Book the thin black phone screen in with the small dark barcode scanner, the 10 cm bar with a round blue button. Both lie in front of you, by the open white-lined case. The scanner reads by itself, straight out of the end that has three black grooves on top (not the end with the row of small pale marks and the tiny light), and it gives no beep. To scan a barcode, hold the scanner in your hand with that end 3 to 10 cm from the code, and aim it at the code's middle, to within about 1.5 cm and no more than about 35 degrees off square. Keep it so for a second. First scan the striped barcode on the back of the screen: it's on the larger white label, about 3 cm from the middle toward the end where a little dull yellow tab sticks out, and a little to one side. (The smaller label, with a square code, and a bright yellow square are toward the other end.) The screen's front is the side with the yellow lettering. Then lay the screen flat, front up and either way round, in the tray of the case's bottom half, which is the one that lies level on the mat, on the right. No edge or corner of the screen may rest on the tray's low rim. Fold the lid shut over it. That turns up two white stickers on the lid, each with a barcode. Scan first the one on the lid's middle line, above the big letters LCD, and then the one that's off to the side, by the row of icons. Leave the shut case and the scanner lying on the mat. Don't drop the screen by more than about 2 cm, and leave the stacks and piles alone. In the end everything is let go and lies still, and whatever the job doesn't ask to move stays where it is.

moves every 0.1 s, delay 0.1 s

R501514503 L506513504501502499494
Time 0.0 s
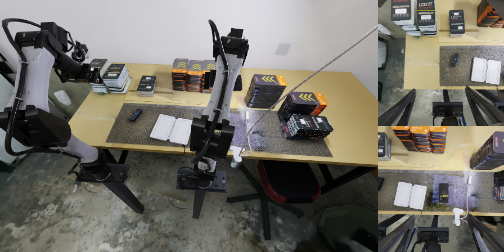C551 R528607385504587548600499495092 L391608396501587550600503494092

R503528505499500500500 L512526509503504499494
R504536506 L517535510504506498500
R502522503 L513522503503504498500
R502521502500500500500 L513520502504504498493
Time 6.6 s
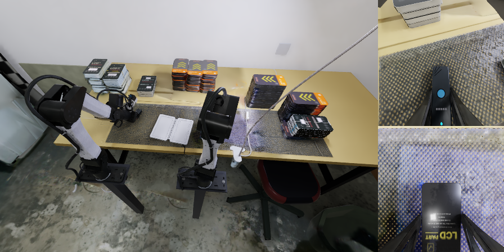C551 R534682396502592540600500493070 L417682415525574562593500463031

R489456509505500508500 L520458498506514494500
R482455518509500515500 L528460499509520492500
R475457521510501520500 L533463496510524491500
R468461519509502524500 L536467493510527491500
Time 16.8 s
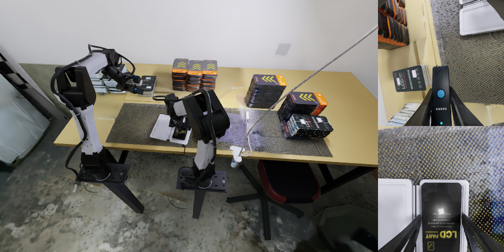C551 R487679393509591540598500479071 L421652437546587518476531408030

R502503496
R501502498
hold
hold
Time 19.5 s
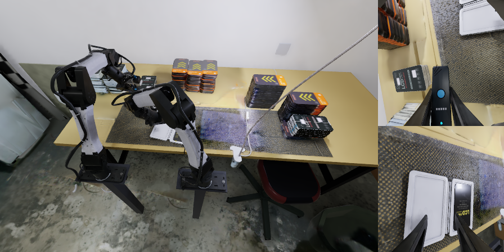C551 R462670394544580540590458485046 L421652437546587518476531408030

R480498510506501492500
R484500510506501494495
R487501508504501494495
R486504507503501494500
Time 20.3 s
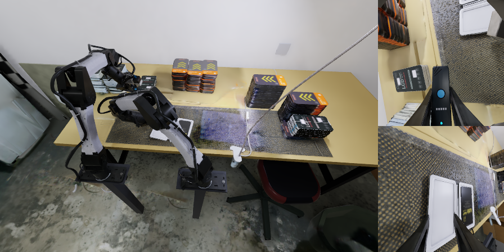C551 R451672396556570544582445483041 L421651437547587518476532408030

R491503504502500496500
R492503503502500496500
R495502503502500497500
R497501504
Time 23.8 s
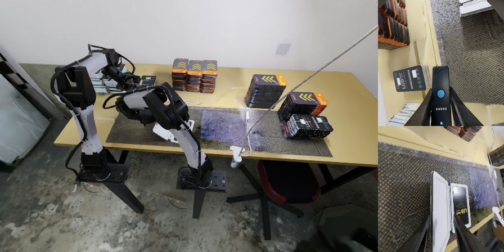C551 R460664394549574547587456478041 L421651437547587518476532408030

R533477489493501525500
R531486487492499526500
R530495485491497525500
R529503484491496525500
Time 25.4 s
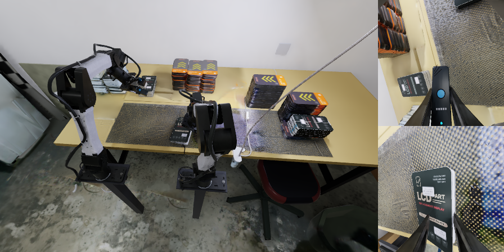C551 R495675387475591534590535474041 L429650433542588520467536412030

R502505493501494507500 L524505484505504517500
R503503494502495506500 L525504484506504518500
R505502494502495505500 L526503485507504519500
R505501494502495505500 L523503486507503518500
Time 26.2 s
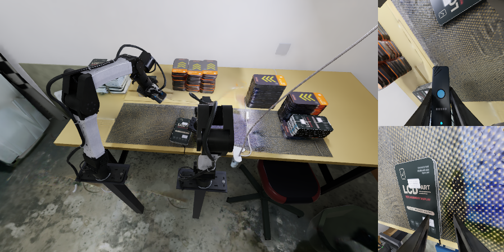C551 R502677382472592528589536473041 L452650420520594526441533426030

R523462512509493495512 L524499489510503519500
R524465511508493494506 L523498491510503518500
R529466512509492490514 L526498494511503517500
R533467511508492488514 L526502495510503518500
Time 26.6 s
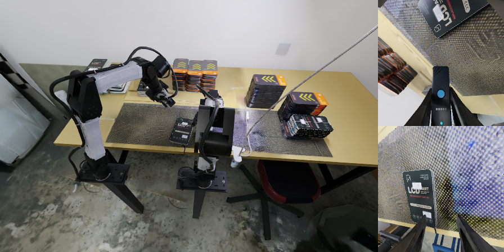C551 R510669384475593528591532475056 L462648413510594533431530434030

R536467510508492487506 L526504495510503519500
R538467510508492486513 L528504495510504519500
R538469508507492485513 L529502495511504518500
R535471507506492486507 L528502496512503517500
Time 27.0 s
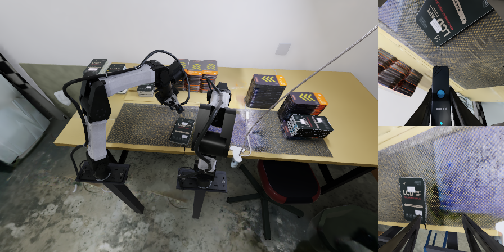C551 R521661386486594531595521479075 L472648408498592538421522442030

R525478506505493490500 L519502500510501513500
R521481505505494491513 L508502506508499509500
R518483504504494493513 L501502509507498506500
R518483504503495493506 L499502509506498505500
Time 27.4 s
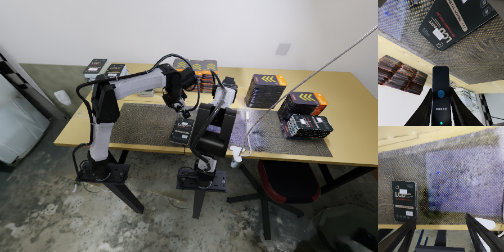C551 R529656387496594533598511483088 L479647405492590543417518447030

R516484505503495494500 L500503507504498505500
R513486504503496495500 L501504507504498505500
R511487503503496496500 L501504506503499504500
R509487503503496497500 L500504503502499503500
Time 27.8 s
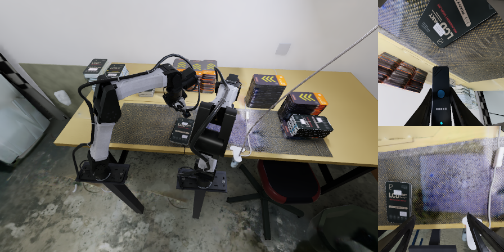C551 R534653388501594533599505485091 L478648407489588546417518447030

R509488503503496497500 L500500501
R509488503503497497500
R508488503503497497500
R505490503503497498500 L501501499
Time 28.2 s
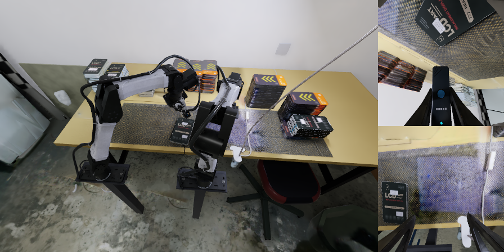C551 R537651388504594533599501486091 L478648408487587547418517446030

R503491503503497499500 L501501499
R501492502503498500500
R501492502503498500500
R501492502503498501500
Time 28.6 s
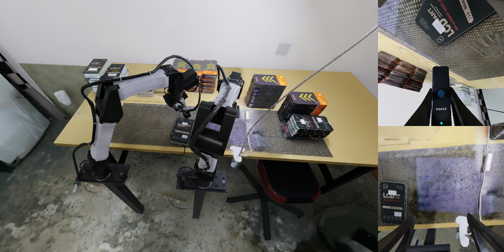C551 R538651388505594533599500487091 L478648408487587547417517446030

R501492502503498501500
R500493503503498501500
R498495502503498501500
R497496502
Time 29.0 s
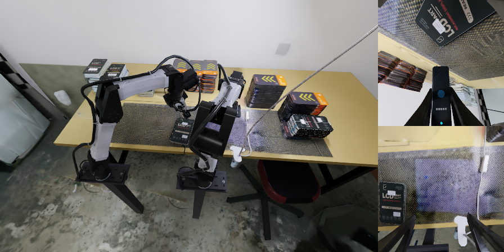C551 R539650389505594534599499487091 L478648408487587547417517446030

R497497501
R498497501
R499498500
hold
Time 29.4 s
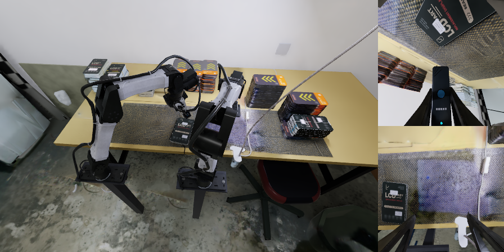C551 R538649389504593536599500489091 L478648408487587547417517446030

hold
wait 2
L504509498
L507516496
L508520495
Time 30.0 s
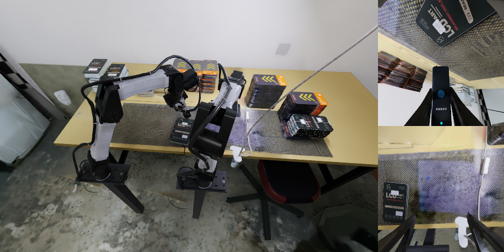C551 R538649389504593536599501489091 L479648408488587548417518447030

L502520495
L500520496
L499518497
L500519496
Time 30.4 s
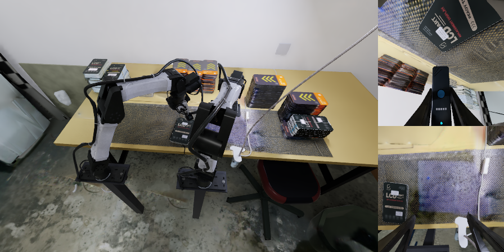C551 R538649389504593536599500489091 L482651407489587548417518447030

L500519496
L499518496
L499518496
L499517497
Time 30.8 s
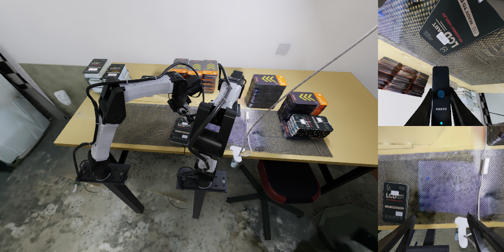C551 R538649389504593537599500489091 L483654406489587548417518447030

L498515497
L496512498
L495510498
L495509498
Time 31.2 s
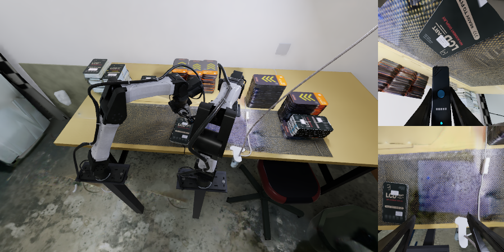C551 R538649389504593536599501489091 L484656406489587548417518447030

L496509498
L496509498
L496506499
L498504500
hold
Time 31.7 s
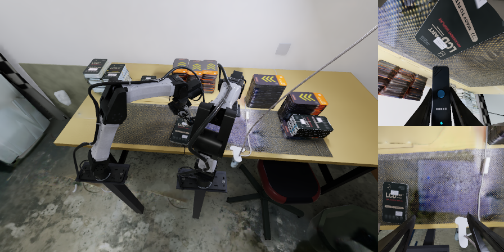C551 R538649389504593536599501489091 L483658405487587547417517446030

hold
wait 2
L499500485
L499500470
L500497474
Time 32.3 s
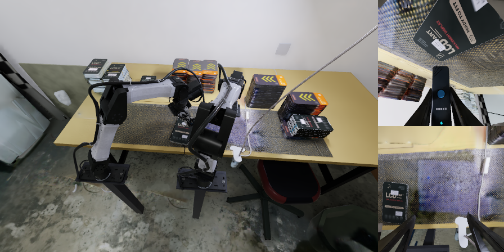C551 R538649389504593536599501489091 L482661403486588546417514446031

L502485475503499497500
L500478477504498495500
L497478478504498495500
L498480484503499496500
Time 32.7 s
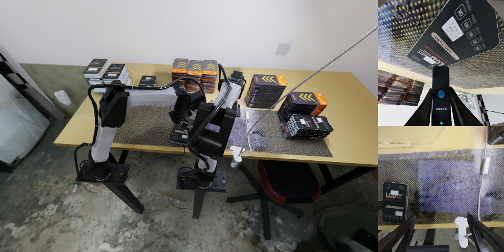C551 R538649389504593536599501489091 L483663393485588545416513447031

L497481487503499497500
L496483488503498497500
L497482488503499497500
L498482489502499497500
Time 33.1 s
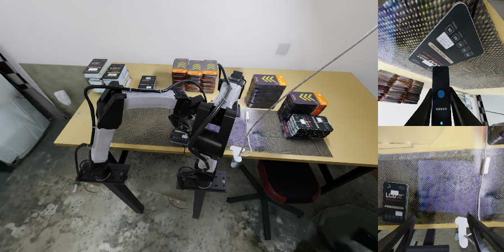C551 R538649389504593536599501489091 L484663388485588546416514447031

L497482491502499497500
L497482492502499497500
L497483491502499497500
L498482491503500497500
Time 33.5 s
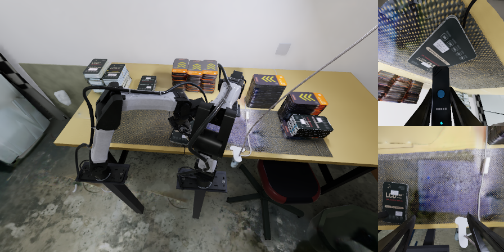C551 R538649389504593536599501489091 L484663385485588545417514446031

L497483494503500497500
L497483497502500497500
L496483500502499497500
L497483501502499497500
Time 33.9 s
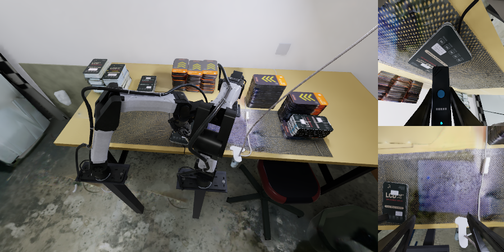C551 R538649389504593536599501489091 L484663383485588546417514447031

L497483501502499497500
L497483501502500497500
L498485501502500497500
L498491501
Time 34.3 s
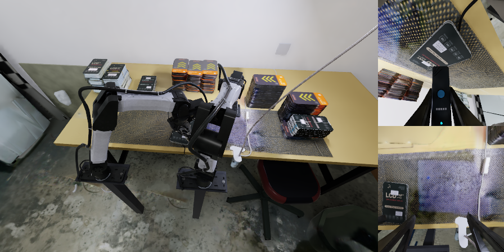C551 R538649389504593536599501489091 L484660383487588547417517446031

L498498500
L499502500
hold
hold
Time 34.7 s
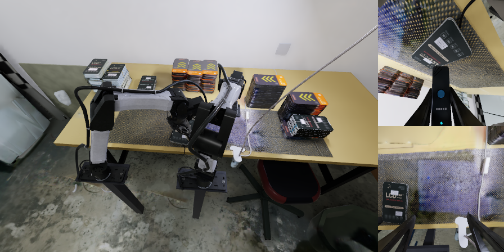C551 R538649389504593536599501489091 L483658383488587547417518446031

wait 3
L492504500495497496500
L484507501489495491500
L480507501485492485500
L481503501483491481500
L483504497481493481500
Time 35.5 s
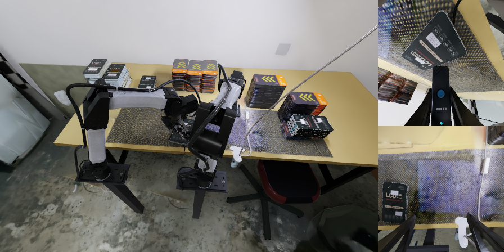C551 R538649389504593536599501489091 L476661384491591540423519439031

L484507495479494481500
L486508494479494480500
L487508494479494479500
L488506493479495479500
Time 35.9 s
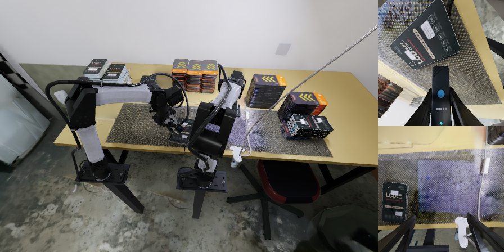C551 R538649389504593536599501489091 L467663385503597524434520428031

L489505493479495478500
L490504493480495478500
L491503493480496477500
L491502494481496476500
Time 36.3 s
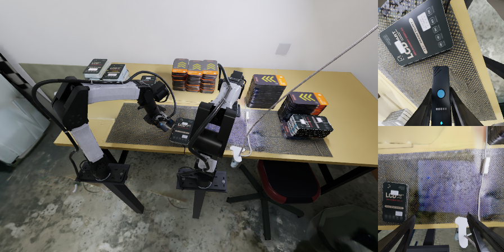C551 R538649389504593536599501489091 L459667385518598507446515417031

L492501495481496476500
L492500495482496475500
L493499495482496475500
L496503496483496475500
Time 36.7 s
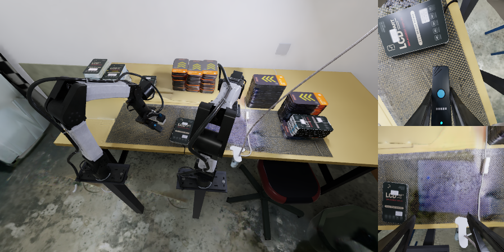C551 R538649389504593536599501489091 L451670385535593492457508410031

L500507496484496475500
L505519495484497478500
L509527495485497480500
L511523495489498483500
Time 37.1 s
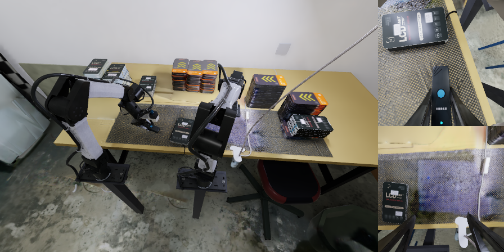C551 R538649389504593536599501489091 L447675385551584483465502406031

L510516495492499487500
L509509497495500489500
L508508499496500491500
L506505498496500493500
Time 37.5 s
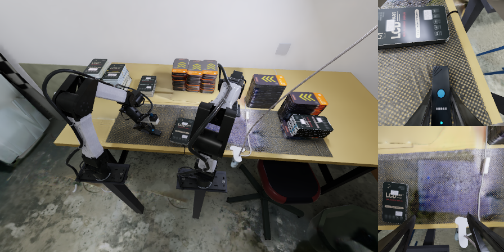C551 R538649389504593536599501489091 L448681384557579479467499406031

L506502498497500493500
L506501499497500494500
L506501498497500494500
L506501499497500494500
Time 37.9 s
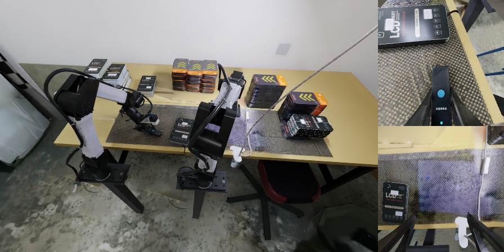C551 R538649389504593536599501489091 L448682384558579479467499406031

L506501499497500494500
L505500498497500495525
L503499499498500496525
L502499500499500498514
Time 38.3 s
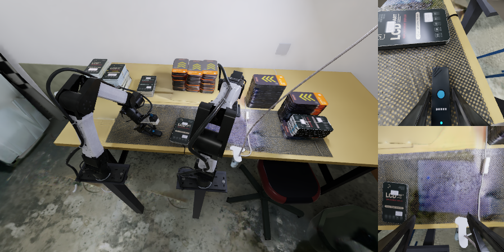C551 R538649389504593536599501489091 L449682384561576477467498406047

hold
hold
hold
L499485501
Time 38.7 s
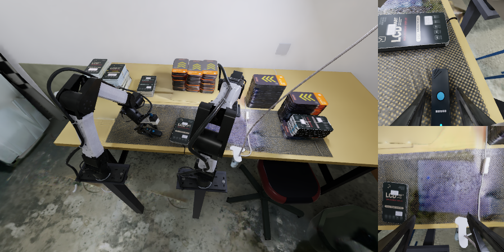C551 R538649389504593536599501489091 L450682384562575476467498406054

L499469501
L498450506503500500516
L498434515508500498516
L496427517509500497529
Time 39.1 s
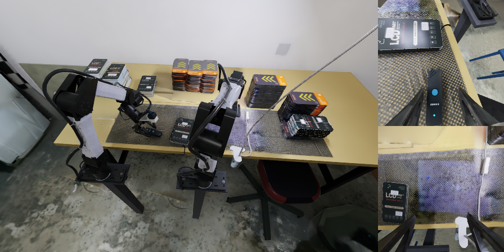C551 R538649389504593536599501489091 L448674381561574472467491406066

L493427515508501498522
L496449512508501498510
L500471511509501498500
L500486504506501499500
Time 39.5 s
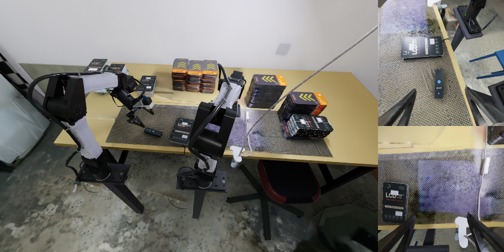C551 R538649389504593536599501489091 L447656385562574474468494406091

L500489503504501500500
L500489503504500500500
L500489503504500500500
L500491503504500500500
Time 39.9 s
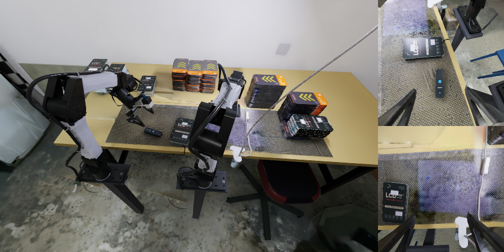C551 R538649389504593536599501489091 L447655385562574475467496406091

L500493502
L499497501
hold
hold
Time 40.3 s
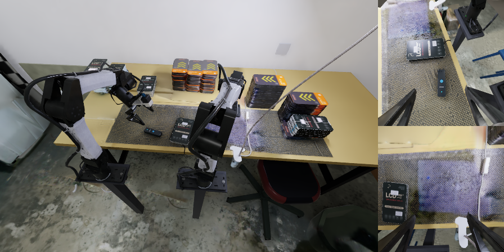C551 R538649389504593536599501489091 L447653386563574477467499406091

hold
hold
hold
hold
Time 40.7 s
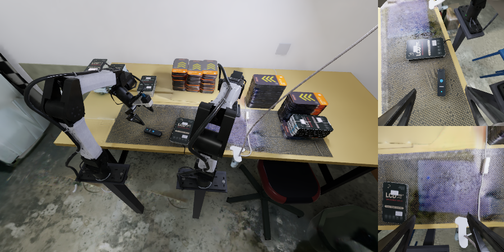C551 R538649389504593536599501489091 L447653386562575477467499406091

hold
hold
hold
hold
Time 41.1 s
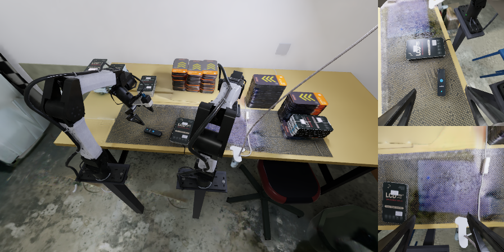C551 R538649389504593536599501489091 L446653386562575477467499406091

hold
hold
hold
hold
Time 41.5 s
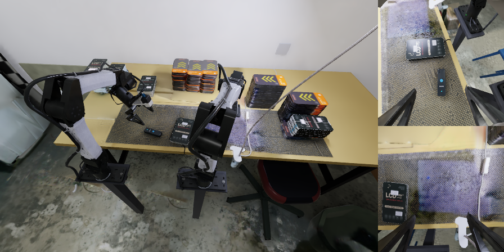C551 R538649389504593536599501489091 L446653386562575477467499406091

done
